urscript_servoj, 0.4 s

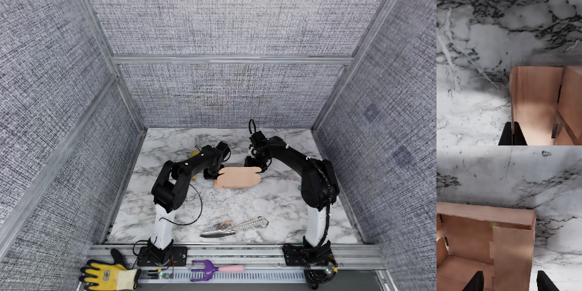R joints 24 116 93 -57 -15 22, 368 -90 74, 4 29 -95, 6 -96 -29, 48. L joints -32 119 89 -55 -4 -35, 352 93 36, 12 1 -99, 4 -100 -1, 2. Camera -124 72 881, 64 0 -77, 0 -100 0
servoj([0.4234, 2.0226, 1.6195, -0.9910, -0.2588, 0.3924]) # right
rq_move(123) # right
servoj([-0.5656, 2.0684, 1.5486, -0.9613, -0.0718, -0.6043]) # left
rq_move(250) # left

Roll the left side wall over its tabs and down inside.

servoj([0.4474, 2.0161, 1.6403, -1.0375, -0.1433, 0.4152]) # right
rq_move(126) # right
rq_move(255) # left
